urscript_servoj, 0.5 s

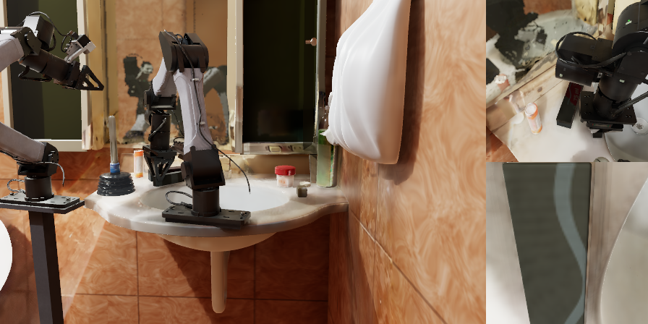R joints 42 110 74 -49 -4 76, 259 21 30, 1 11 -99, -57 -82 -9, 19. L joints 8 27 56 -60 35 20, 166 157 303, 77 -48 -43, -53 -85 -1, 59. Camera -885 -560 331, 95 26 -20, 26 -96 0
servoj([0.7266, 1.9143, 1.2837, -0.8532, -0.0618, 1.3293]) # right
rq_move(204) # right
servoj([0.1309, 0.4738, 0.9842, -1.0484, 0.6195, 0.3527]) # left
rq_move(91) # left

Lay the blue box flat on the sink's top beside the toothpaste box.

servoj([0.7232, 1.8988, 1.2526, -0.8007, -0.0707, 1.3261]) # right
rq_move(137) # right
rq_move(89) # left
